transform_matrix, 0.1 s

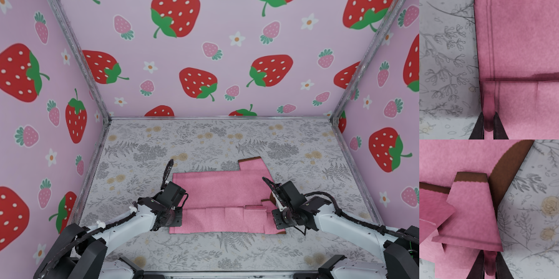R 212 -197 39, 31 6 -95, 22 -97 1, 12. L 218 201 32, 32 -2 -95, -2 -100 2, 11. Camera -127 62 909, 63 0 -77, -1 -100 0
right matrix: 0.925 0.224 0.308 0.212 0.215 -0.974 0.064 -0.197 0.314 0.007 -0.949 0.039; gripper: 0.012
left matrix: 0.947 -0.022 0.321 0.218 -0.015 -1.000 -0.024 0.201 0.321 0.018 -0.947 0.032; gripper: 0.011

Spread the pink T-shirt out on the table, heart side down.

right matrix: 0.922 0.209 0.325 0.212 0.205 -0.978 0.048 -0.200 0.328 0.022 -0.944 0.034; gripper: 0.000
left matrix: 0.945 -0.014 0.327 0.216 -0.014 -1.000 -0.003 0.204 0.327 -0.002 -0.945 0.027; gripper: 0.000
